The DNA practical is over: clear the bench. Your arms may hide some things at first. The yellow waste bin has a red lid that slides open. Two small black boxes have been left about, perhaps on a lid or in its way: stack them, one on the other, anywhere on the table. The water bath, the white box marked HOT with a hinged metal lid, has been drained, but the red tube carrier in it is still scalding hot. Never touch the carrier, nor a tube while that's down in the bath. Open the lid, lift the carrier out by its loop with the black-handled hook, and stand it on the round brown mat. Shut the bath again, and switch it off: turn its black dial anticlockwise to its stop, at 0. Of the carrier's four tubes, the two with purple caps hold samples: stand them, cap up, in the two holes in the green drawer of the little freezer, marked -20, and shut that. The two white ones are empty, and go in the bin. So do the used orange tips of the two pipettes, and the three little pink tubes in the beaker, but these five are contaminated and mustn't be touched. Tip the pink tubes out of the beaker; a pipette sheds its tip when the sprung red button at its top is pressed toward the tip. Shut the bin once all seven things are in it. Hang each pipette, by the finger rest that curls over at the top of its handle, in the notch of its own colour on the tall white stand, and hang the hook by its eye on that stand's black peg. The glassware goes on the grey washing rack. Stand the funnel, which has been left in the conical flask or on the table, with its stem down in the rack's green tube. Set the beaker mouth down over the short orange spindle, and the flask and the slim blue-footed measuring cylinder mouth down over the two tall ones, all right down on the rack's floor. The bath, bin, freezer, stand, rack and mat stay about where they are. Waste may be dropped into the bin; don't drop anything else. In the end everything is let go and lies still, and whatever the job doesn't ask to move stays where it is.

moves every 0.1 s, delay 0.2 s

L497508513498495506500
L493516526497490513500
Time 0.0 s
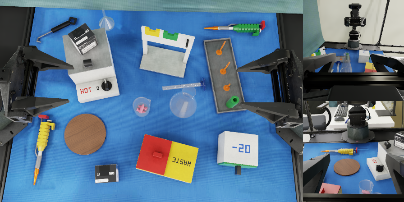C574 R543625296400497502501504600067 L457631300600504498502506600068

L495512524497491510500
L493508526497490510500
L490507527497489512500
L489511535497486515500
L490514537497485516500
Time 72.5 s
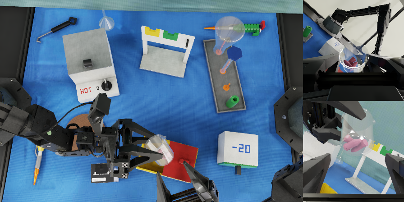C574 R509664257453463580586458531066 L504655270600507494500568573048

hold
R497497506502499501500
R494496512503499501500
R492495516503499501500
R493493516
R495492512
R498492507
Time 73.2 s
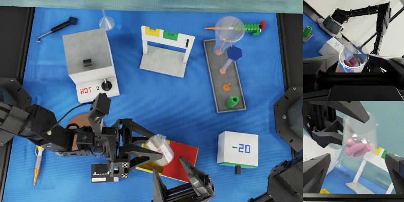C574 R506663261453460579586458530066 L504655270600507494500568573048

R499492506
R499491506
R498491508
R497491509
R498490509
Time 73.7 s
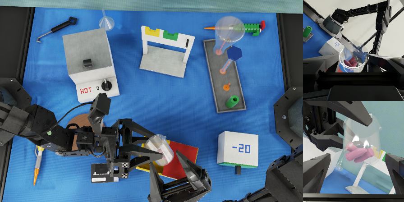C574 R505662264452460578585458530066 L504655270600507494500568573048

R499492506
R501493503
R502495502
R502495502
R502494501
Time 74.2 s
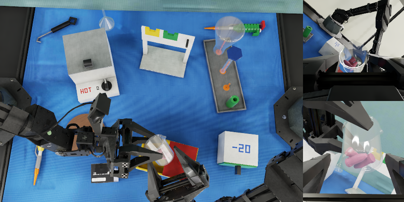C574 R504661266452460578585458530066 L504655270600507494500568573048

R502494502
R501495501
R501498501
hold
hold
hold
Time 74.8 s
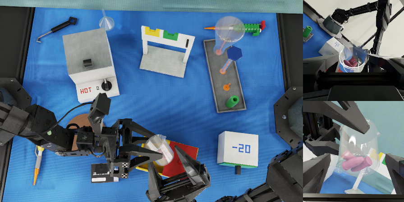C574 R504660266453460578586458531066 L504655270600507494500568573048

hold
R500500499500500500460
R500500499500500500460
R500500500500500500460
R499500500500500500460
R499500500500500500460
R499500500500500500460
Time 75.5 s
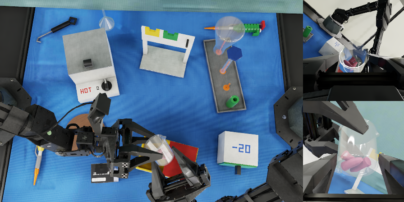C574 R504660266453460579586459530049 L504655270600507494500568573048

hold
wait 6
L501500500500500500518
L501500500500500500518
L500500500500500500516
hold
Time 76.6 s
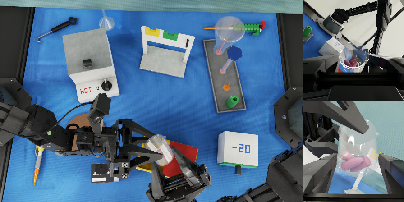C574 R504660266453460578586459531049 L504655270600507494500568573055

hold
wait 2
L486499500
L472498501
L462499500501503504500
L458500499501506507500
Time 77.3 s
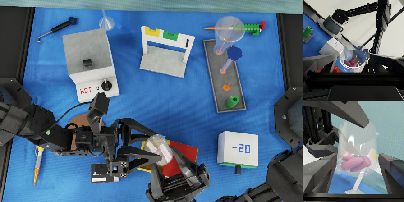C574 R504660266453460578586459531049 L502654271600506495500569573064

R504513492497503496490 L466501500502507510500
R508525484494506493490 L474501500502508512500
R510536476493507491490 L479502500502509512500
R510541475491507490490 L481501503503509514500
R508541481490508490490 L481499505503509515500
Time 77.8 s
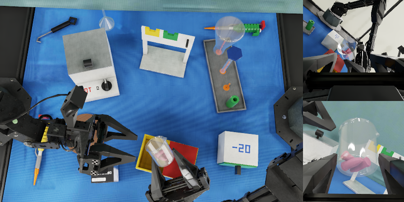C574 R505663264456466583586457528049 L489651270598516485500568574064

R504529490488505488490 L479496504504509516500
R501517495485502486490 L478495503504508516500
R499508498482500486490 L477491501504508516500
R499500498481499488490 L476489500505507516500
R499498498481499488490 L474488500505507516500
